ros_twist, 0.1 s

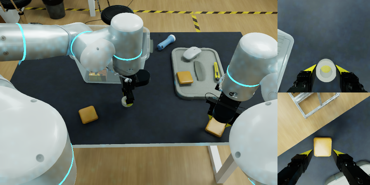R 539 -285 48, 0 0 -100, 55 83 0, 54. L 655 71 37, 0 0 -100, -97 -25 0, 48. Camera 53 44 795, 65 -2 -76, -2 -100 1

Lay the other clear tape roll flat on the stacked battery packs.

right_twist: {linear: {x: 0.000, y: 0.000, z: 0.000}, angular: {x: 0.00, y: 0.00, z: 0.00}}
right_gripper: {position: 0.054}
left_twist: {linear: {x: 0.011, y: -0.005, z: 0.096}, angular: {x: 0.02, y: 0.00, z: -0.16}}
left_gripper: {position: 0.004}
